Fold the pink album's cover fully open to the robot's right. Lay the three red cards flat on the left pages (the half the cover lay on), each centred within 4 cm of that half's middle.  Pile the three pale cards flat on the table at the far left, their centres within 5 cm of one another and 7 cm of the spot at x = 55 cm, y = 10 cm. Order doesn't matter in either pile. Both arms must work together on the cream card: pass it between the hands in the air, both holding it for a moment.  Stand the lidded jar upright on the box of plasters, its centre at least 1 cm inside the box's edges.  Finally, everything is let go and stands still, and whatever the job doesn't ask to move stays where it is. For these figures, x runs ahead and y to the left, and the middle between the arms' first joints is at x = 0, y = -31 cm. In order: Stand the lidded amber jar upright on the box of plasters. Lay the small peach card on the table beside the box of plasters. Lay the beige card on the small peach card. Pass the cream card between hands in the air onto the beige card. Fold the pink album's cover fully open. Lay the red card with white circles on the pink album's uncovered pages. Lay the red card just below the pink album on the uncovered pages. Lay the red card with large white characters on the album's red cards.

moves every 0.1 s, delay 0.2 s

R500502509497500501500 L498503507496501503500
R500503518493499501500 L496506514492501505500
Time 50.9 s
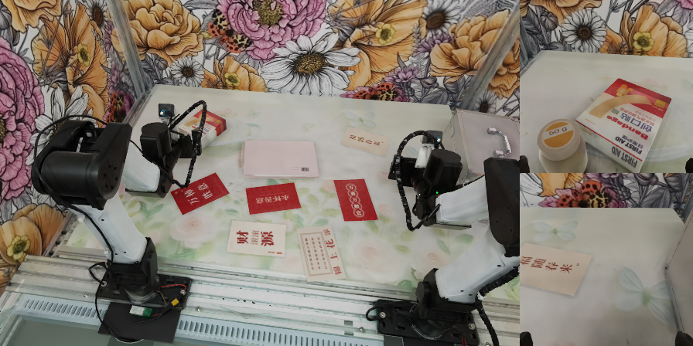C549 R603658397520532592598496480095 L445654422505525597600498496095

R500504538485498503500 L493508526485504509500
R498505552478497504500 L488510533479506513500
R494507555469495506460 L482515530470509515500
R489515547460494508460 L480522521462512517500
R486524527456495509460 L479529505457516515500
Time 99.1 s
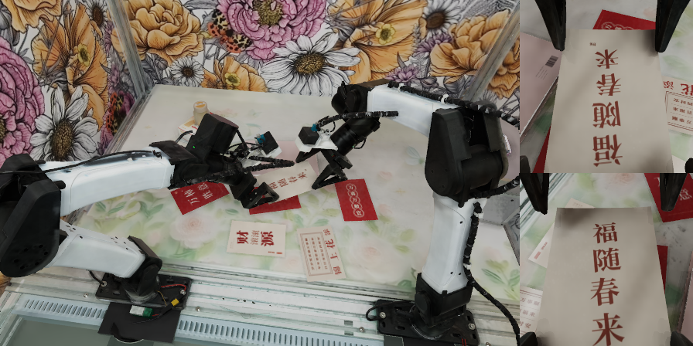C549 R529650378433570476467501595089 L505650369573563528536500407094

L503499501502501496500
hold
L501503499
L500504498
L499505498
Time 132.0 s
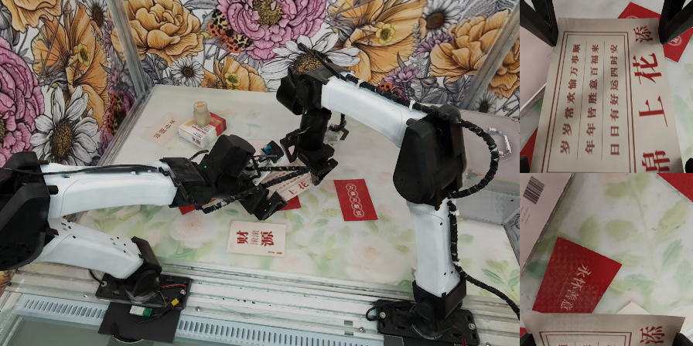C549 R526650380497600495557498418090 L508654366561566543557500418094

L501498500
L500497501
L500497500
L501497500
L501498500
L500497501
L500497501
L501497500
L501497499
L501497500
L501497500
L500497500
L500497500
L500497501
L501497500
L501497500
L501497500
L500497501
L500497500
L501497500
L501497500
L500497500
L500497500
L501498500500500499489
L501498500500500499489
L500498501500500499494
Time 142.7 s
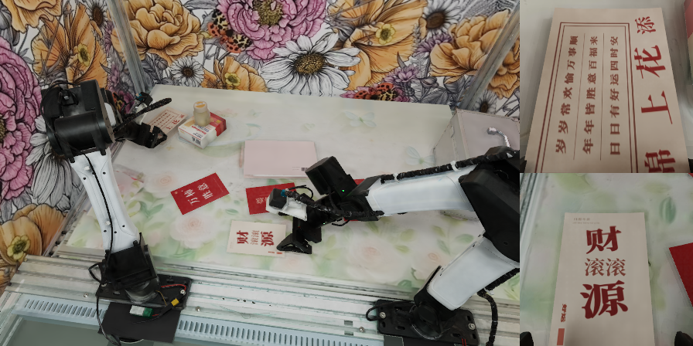C549 R514671350430572506510501599095 L415678444536568564587501451089

R499498499
R499498499
hold
hold
hold
hold
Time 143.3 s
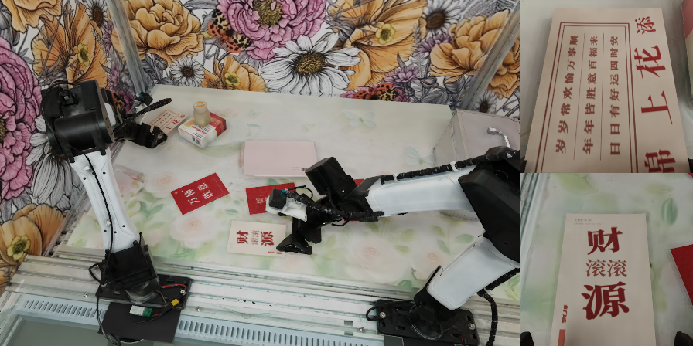C549 R514671350430571506510501600095 L416679444536568564587500450089

hold
hold
hold
hold
hold
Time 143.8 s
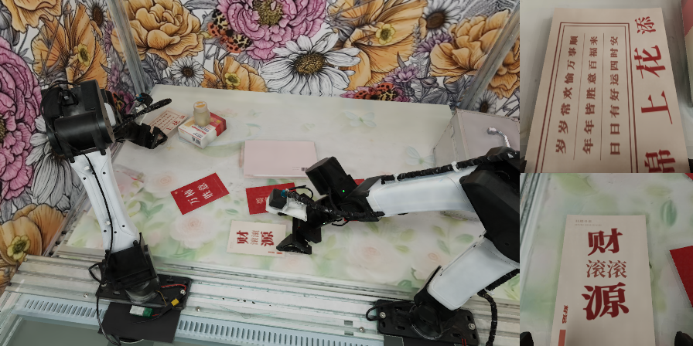C549 R514670350430571507509500600095 L416679444536568563587500450089

hold
R499506500501501500500 L499501500
R498511501 L499503500
R496516501501502501500 L500505500
R495520504501503501500 L500507501
R496521504500504500500 L500505501501500500514
R497518506501504500500 L500503501501500501506
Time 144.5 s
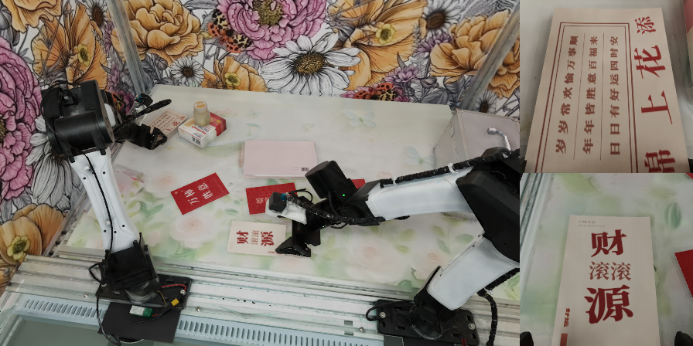C549 R513673349428569507508499600095 L415680444537569563587499450089

R498510507501504500500 L499491503501500501505
R499507507501504500500 L499482505
R500506506500504499500 L498462507
R501507505499504498500 L498444508
R502508504499504497500 L508428502503502501500
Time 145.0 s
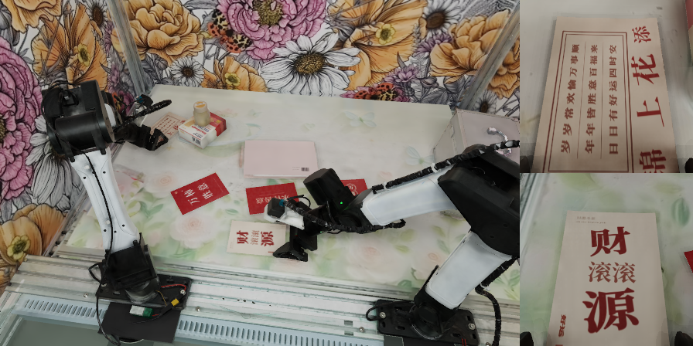C549 R511676349427568508509498600095 L415679444537569562587498450094

R502508504499503497500 L519415494503504501500
R503508504499503497500 L537416483503509501500
R503508504499503497500 L551424476502512501500
R503508504499503497500 L564441466501515500500
R503508504499503497500 L567453460500517499500
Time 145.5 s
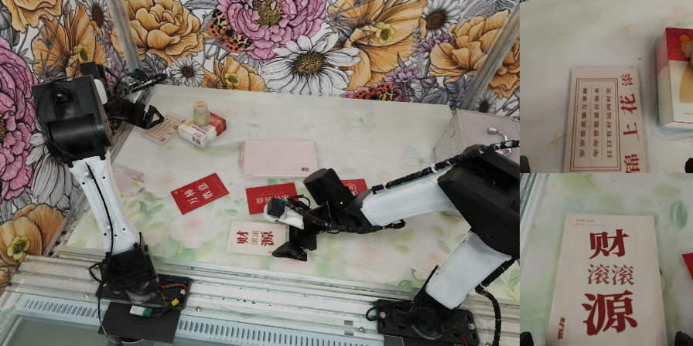C549 R511676349427568508509497600095 L421655443539568562584500446094

R503508504499503497500 L566463453500517499500
R502507504499503498500 L565471448499517499500
R501504503499503498500 L563477443500518500500
R500502503 L562479442501519500500
R500500503 L558482439501519499500
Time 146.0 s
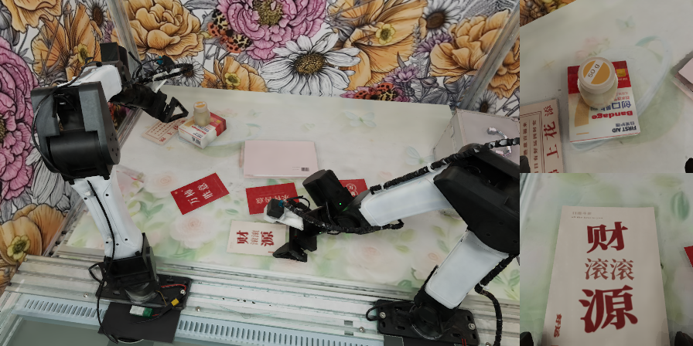C549 R512678349429569509510498599095 L446641428553568551570499428094

L556485437502520499500
L552490433502520499500
L549493431502520499500
L543496430502520499500
L539498430502520498500
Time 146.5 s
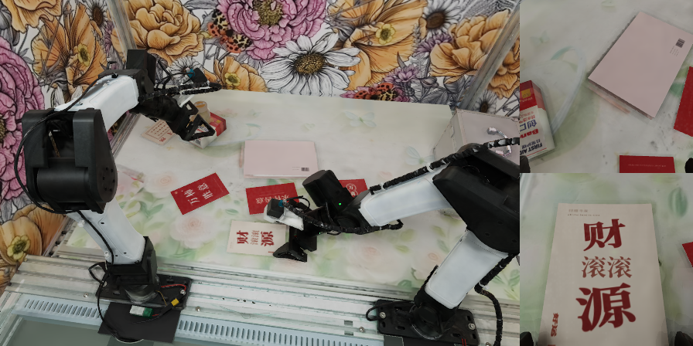C549 R512678350429570509511498599095 L469638404565567536549499413094

L533501434501519498500
L528503438501517498500
R499499501 L522505448501514499500
R499499501 L518507455501512499500
R499498501 L513507470501508499500
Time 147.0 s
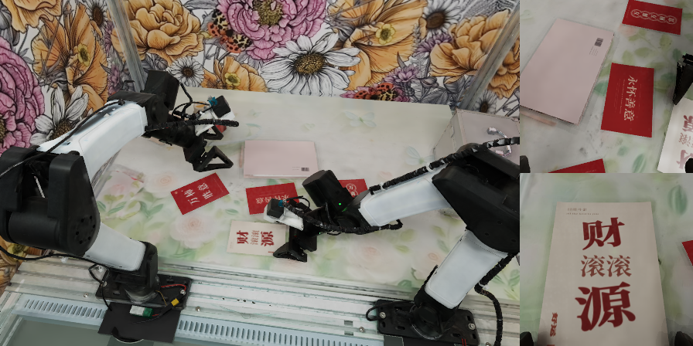C549 R512678350429570509512498599095 L482640380573566519526499404094

R499498501 L511509482501505499500
L507505492502502499500
L505500496503501499500
L503497498503500498500
L502496498503500499500
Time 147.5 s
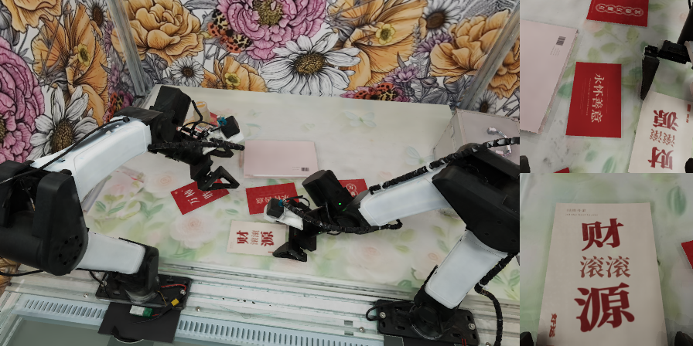C549 R512678350429570510512498599095 L485643373574566513519498402094

L502497497
L502497496
L502497496
L501497496
L501497497
L501497497
L501497497
L501497497
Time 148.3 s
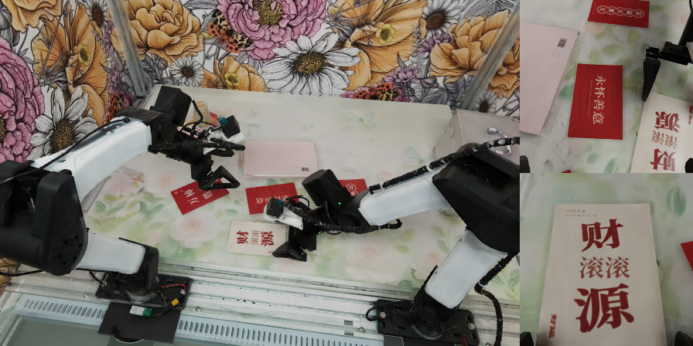C549 R512678350429570509512498599095 L485643373574566514519499402094

L501497497
L501497497
L501498497
hold
hold
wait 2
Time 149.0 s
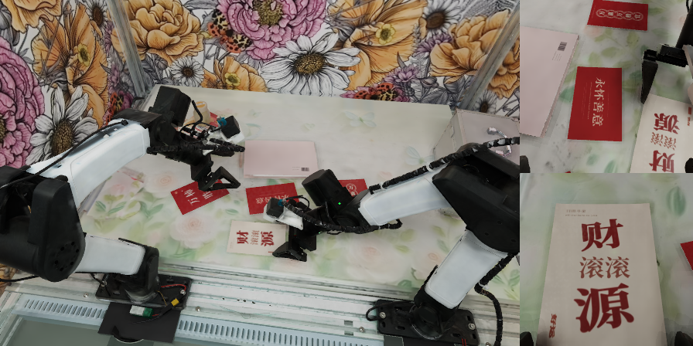C549 R512678350429570509512498599095 L486642372575565514519500402094

R500502499
R501505499499500499500
R501507499
R502510498498500498500
R503512498498500498500
R503512497497500498500
R502512497497500498500
R502512496497500498500
R503515495497500497500
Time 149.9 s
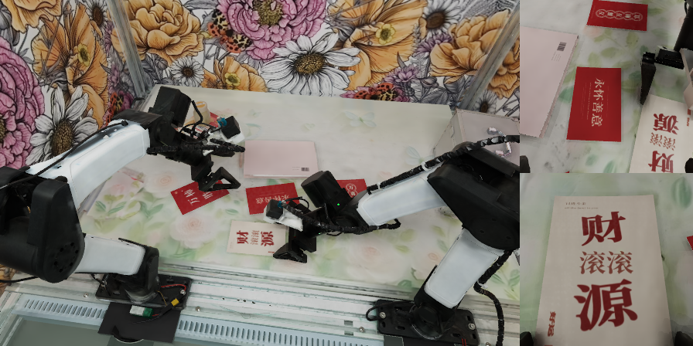C549 R512680350430571509512500599095 L486642372575565515519500402094

R500500500500500500500
R500500500
hold
hold
R501501499500500500489
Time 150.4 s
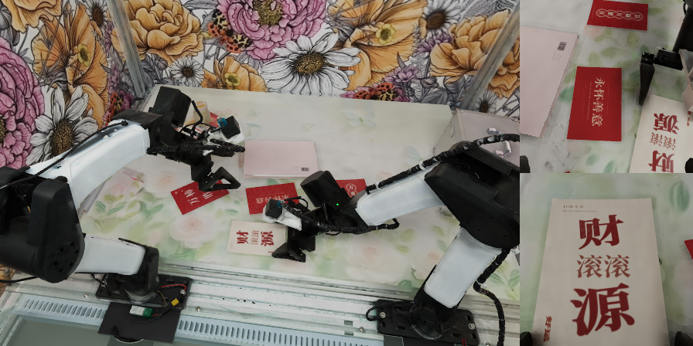C549 R512680350430570509512499599095 L486642372574565515519500402094

R501502499500500500489
R501502499500500500494
R501503499500500500495
R501503499500500500495
R501503499500500500495
